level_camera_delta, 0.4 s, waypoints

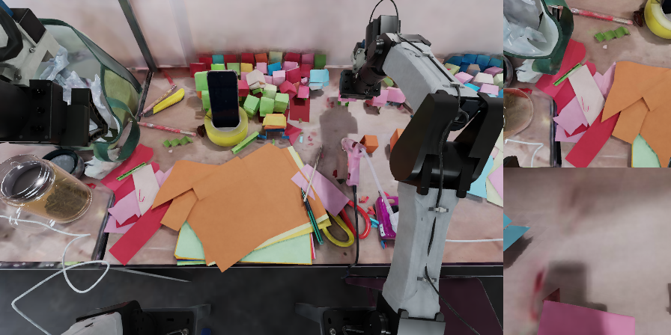R 292 518 524, 2 91 42, 100 1 -7, 37. L -256 268 206, 0 90 44, 100 1 0, 92. Camera 571, 1 88 47, 100 -1 0

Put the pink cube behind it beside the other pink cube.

R508510495498504500495 L500500500500500500500
